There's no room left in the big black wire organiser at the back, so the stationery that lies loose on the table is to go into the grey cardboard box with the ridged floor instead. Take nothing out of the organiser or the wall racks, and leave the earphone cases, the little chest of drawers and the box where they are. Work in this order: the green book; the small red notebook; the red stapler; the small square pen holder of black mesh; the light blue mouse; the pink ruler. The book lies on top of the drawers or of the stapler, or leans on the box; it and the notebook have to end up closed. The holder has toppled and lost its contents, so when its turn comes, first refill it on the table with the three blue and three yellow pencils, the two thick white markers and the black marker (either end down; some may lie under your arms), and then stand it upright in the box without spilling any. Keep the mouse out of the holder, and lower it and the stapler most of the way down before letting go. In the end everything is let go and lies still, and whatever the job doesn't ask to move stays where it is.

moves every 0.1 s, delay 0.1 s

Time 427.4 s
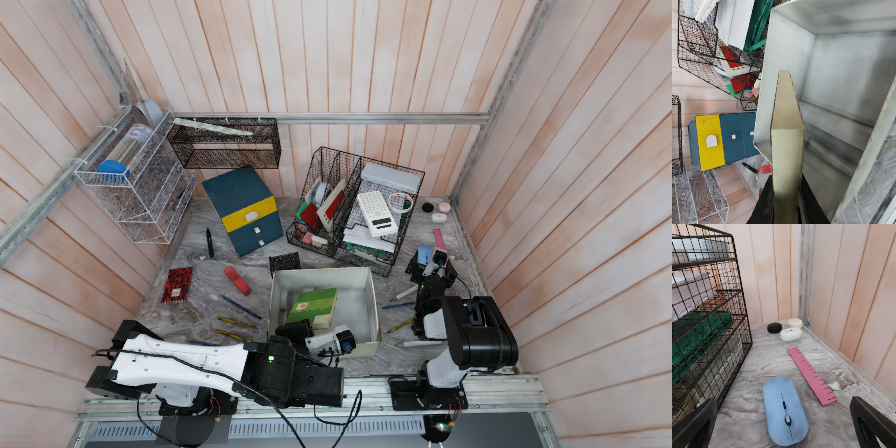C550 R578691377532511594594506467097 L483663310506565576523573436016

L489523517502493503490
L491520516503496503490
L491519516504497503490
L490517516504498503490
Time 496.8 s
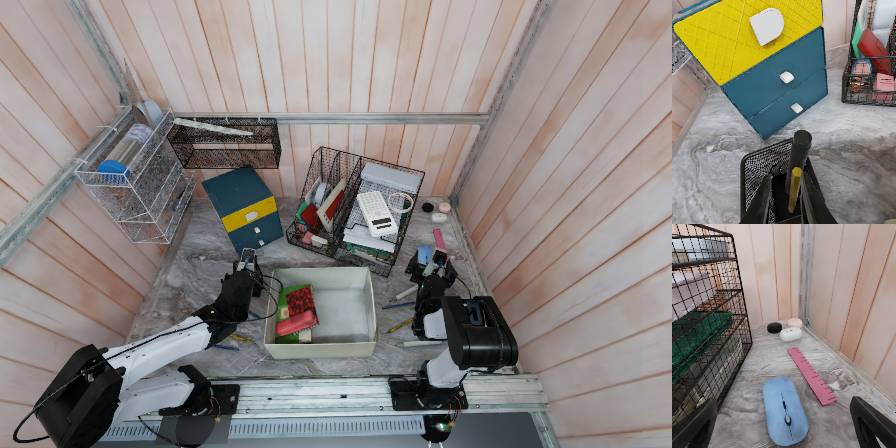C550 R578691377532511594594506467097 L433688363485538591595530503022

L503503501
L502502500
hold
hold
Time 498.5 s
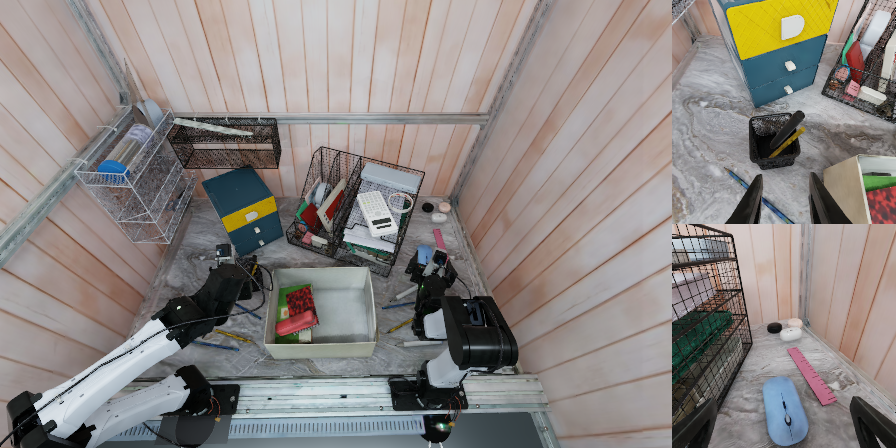C550 R578691377532511594594506467097 L431674347491561579599494516034

L482515473477482474500
L483514473477481475500
L484515472477481476500
L485516472476481477500
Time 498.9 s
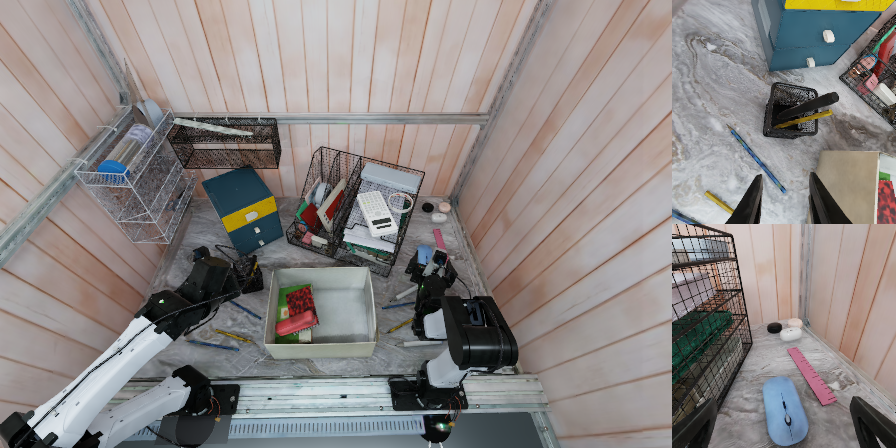C550 R578691377532511594594506467097 L425678342494577564589475538034

L485517472475480479500
L486517472475479480500
L488516471475479481500
L488516470474479482500
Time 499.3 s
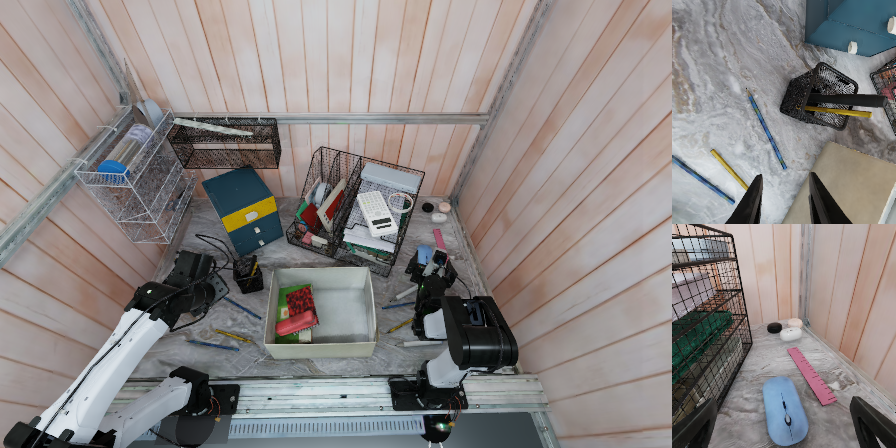C550 R578691377532511594594506467097 L419683337499589545571469563034

L488516469474479483500
L489516469474479484500
L490519469472479485500
L491521469471479485500
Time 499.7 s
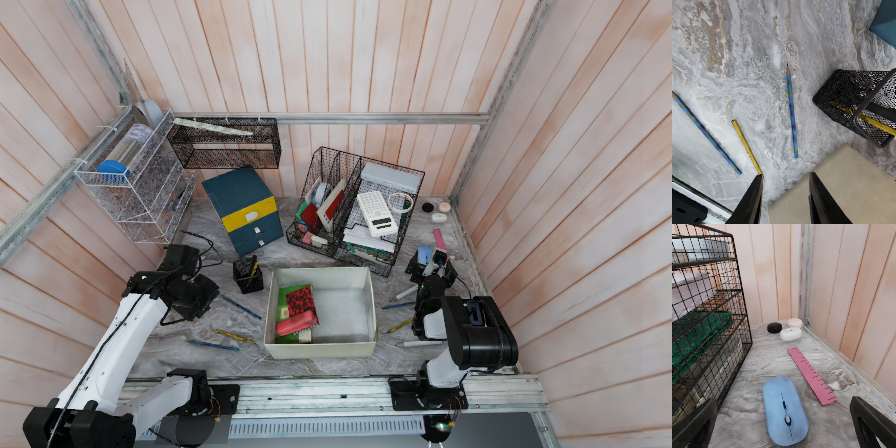C550 R578691377532511594594506467097 L413689332505597523549477584034

L493527470473481487500
L495531471475483489500
L500531474480488492500
L502530477484491494500
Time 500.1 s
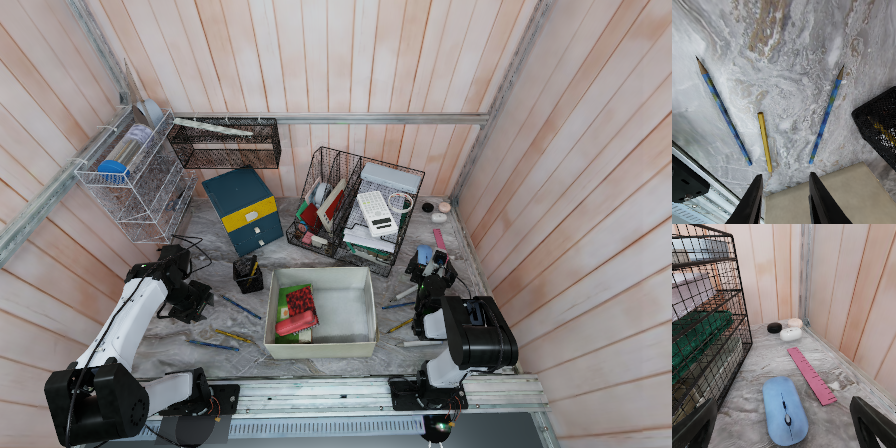C550 R578691377532511594594506467097 L410699327513599503531493595034

L503517484490495496500
L503507488494496497500
L502501490495497498500
L503501489495498498500
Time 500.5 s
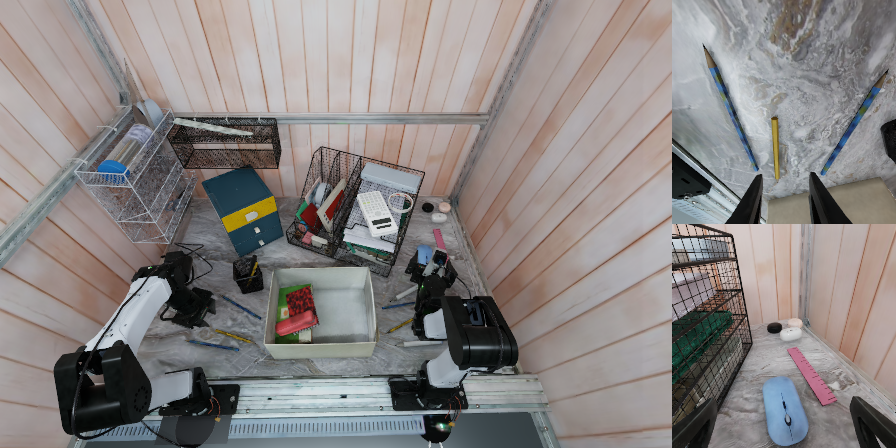C550 R578691377532511594594506467097 L410703326516599500528495596034

L502501487494498499500
L502501487494498499500
L502500487494498499500
L502500488495499499500
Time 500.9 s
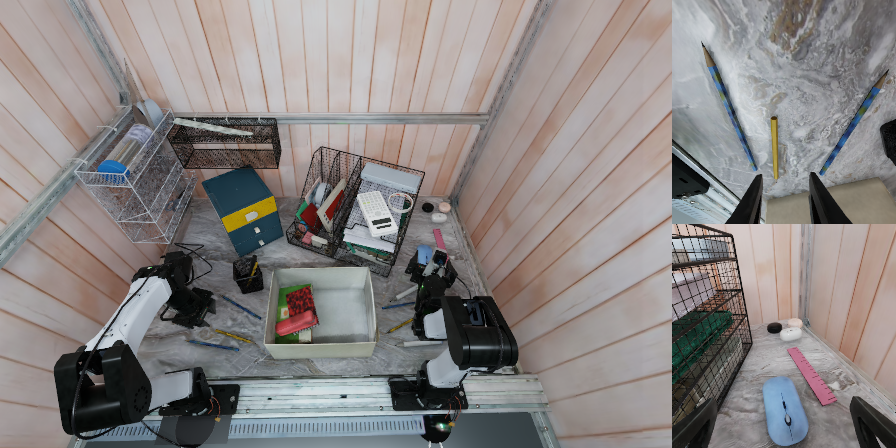C550 R578691377532511594594506467097 L410703325516599499527497596034

L502500491496500499500
L501500494
L500499498
hold
